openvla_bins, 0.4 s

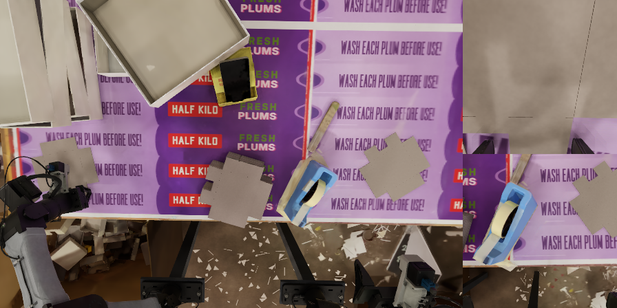R 309 231 575, 0 -59 81, 100 1 0, 92. L -468 124 861, 1 -13 99, 98 -19 -3, 56. Camera 846, -1 14 -99

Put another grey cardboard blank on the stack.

128 128 128 128 128 128 255 128 127 129 128 128 128 132
